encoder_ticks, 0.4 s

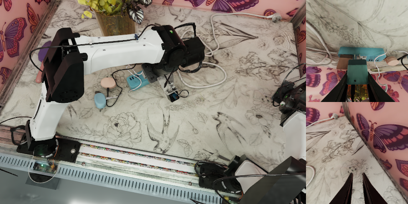R joints -28 61 32 -12 1 0, 281 -450 121, 67 -35 -65, -46 -89 0, 24. L joints -57 126 109 -75 -29 83, 304 -3 95, 40 27 -88, -63 77 -4, 40. Camera -102 -69 700, 43 7 -90, 17 -98 0
1735,2745,2414,1914,2056,2045,24,1405,3486,3294,1198,1722,2997,40

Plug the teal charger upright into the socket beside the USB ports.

1735,2745,2414,1914,2056,2045,25,1427,3468,3259,1209,1693,3031,0
